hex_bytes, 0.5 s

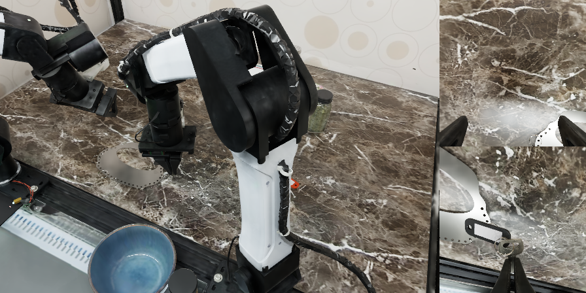R -91 531 458, 2 100 -2, 100 -2 -4, 6. L -290 512 629, 12 89 44, 95 4 -32, 94. Camera 592, 1 71 70, 100 -1 0

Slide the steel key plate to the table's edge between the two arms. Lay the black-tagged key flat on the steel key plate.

87457F8277FF7FD80CFDE9525A986E7CA7F783C002
